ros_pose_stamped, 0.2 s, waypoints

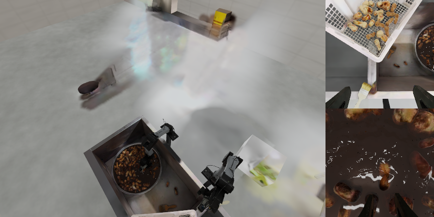R 384 -221 -233, 35 6 -93, 20 -98 1, 32. L 275 345 312, 49 -1 -87, 1 -100 2, 92. Camera 532 257 1447, -37 -47 -80, -78 62 0
right_pose: {position: {x: 0.3841, y: -0.2208, z: -0.2330}, orientation: {x: -0.978, y: -0.099, z: -0.182, w: 0.015}}
right_gripper: {position: 0.0318}
left_pose: {position: {x: 0.2750, y: 0.3445, z: 0.3124}, orientation: {x: 0.968, y: 0.007, z: 0.251, w: 0.007}}
left_gripper: {position: 0.0922}

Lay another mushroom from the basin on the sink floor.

right_pose: {position: {x: 0.3847, y: -0.2218, z: -0.2347}, orientation: {x: -0.979, y: -0.096, z: -0.182, w: 0.016}}
right_gripper: {position: 0.0319}
left_pose: {position: {x: 0.2750, y: 0.3445, z: 0.3127}, orientation: {x: 0.968, y: 0.007, z: 0.251, w: 0.007}}
